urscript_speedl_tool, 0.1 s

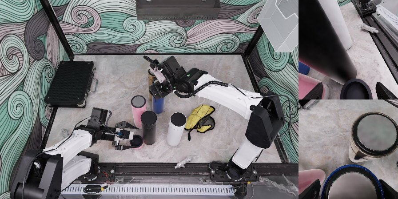R 35 659 502, -38 78 50, 79 -1 61, 87. L -75 767 305, 91 42 2, -12 31 -94, 77. Camera 858, -1 83 55, 100 1 0

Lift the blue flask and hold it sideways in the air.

speedl(in_tool([-0.001, 0.001, -0.005, 0.00, 0.00, 0.00]), a=5) # right
rq_move(32) # right
speedl(in_tool([0.047, -0.009, -0.029, -0.14, -0.03, -0.24]), a=5) # left
rq_move(55) # left
